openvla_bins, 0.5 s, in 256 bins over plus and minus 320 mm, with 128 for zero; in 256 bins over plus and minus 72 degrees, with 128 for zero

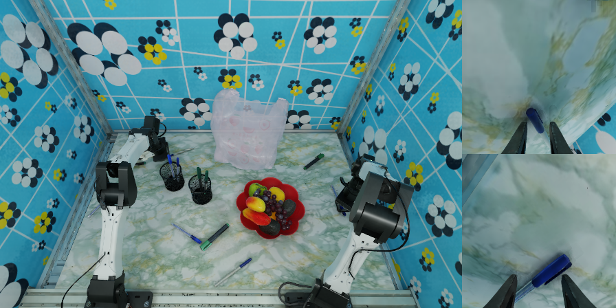R 438 202 952, 1 63 78, -69 56 -45, 45. L -291 4 1118, 17 29 94, -21 -92 33, 22. Camera 885, -1 -63 -77

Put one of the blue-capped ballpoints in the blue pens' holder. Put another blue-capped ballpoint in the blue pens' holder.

127 132 130 126 127 129 84 128 136 132 122 127 128 30
